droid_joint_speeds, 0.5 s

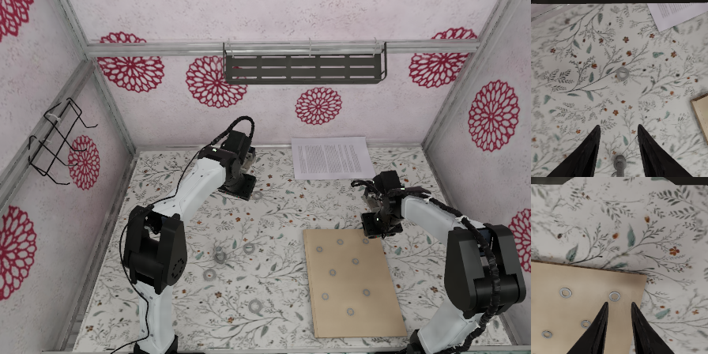R joints 6 99 65 -44 -3 -1, 345 -260 50, 20 6 -98, 13 -99 -3, 30. L joints -22 116 102 -55 0 1, 442 129 135, 35 -13 -93, -38 -92 -1, 49. Camera -123 56 882, 64 0 -77, -1 -100 -1

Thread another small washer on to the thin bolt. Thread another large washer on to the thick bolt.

[0.01, 0.00, -0.11, 0.11, -0.01, 0.00, 0.67, -0.01, 0.90, 0.93, -0.15, 0.00, -0.01, 0.48]
